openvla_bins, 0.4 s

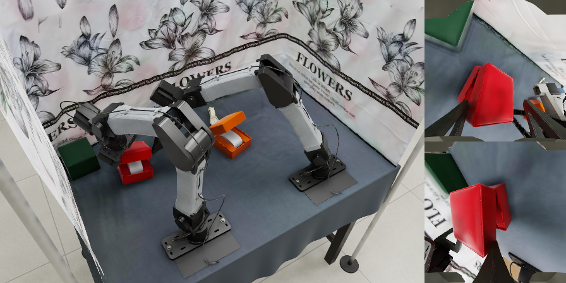R -186 28 1175, -56 78 29, 78 38 49, 0. L -272 16 1142, 2 19 98, 50 -85 15, 92. Camera 962, 0 -69 -72

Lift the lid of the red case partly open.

123 109 137 57 148 112 0 120 108 142 58 146 112 254
